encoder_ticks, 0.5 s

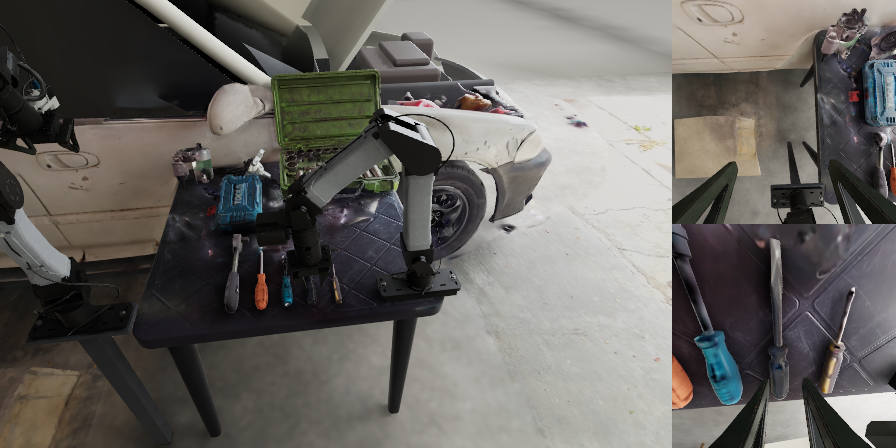R joints 85 97 56 -53 0 85, 23 -132 37, -1 -7 -100, 0 -100 7, 36. L joints 12 78 98 -85 6 12, 273 431 309, 43 -1 -90, -2 -100 0, 92. Camera -593 -101 730, 76 -11 -64, -14 -99 0
3014,3151,2685,1442,2043,3013,36,2185,2931,3158,1081,2114,2186,92

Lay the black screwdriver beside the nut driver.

3014,3065,2786,1299,2043,3013,37,2185,2931,3158,1081,2114,2186,92
